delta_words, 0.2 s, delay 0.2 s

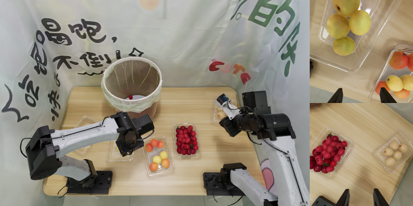R 292 654 337, -17 86 48, 83 -14 55, 34. L -95 789 265, 0 100 -1, 88 0 48, 51. Camera 898, 1 84 54, 100 -1 0

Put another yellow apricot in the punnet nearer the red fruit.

R right 0 open 1 L right 22 up 16 near 9 tipnear 1 cw 24 open 1
